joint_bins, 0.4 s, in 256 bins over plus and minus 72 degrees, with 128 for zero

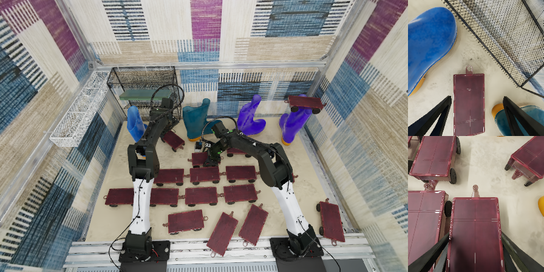R joints 31 137 111 -42 -34 -55, 413 55 42, -4 64 -77, 100 6 0, 75. L joints -8 141 135 -57 -13 -52, 583 265 100, 45 16 -88, 68 -70 23, 86. Camera -114 57 879, 63 0 -78, -2 -100 -2

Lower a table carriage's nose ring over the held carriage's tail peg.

128 128 128 128 127 128 176 128 129 130 127 128 128 237
